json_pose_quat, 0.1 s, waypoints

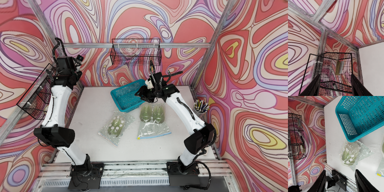R 350 -30 320, 32 70 -63, 0 -67 -75, 46. L 484 400 425, 78 50 -37, 9 -68 -73, 48. Camera -124 -55 897, 64 -1 -77, -2 -100 0
{"right": {"position": [0.350, -0.030, 0.320], "rotation": [0.402, -0.901, 0.068, -0.148], "gripper": 0.046}, "left": {"position": [0.484, 0.400, 0.425], "rotation": [0.377, -0.817, 0.139, -0.414], "gripper": 0.048}}

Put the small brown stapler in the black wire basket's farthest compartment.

{"done": true}
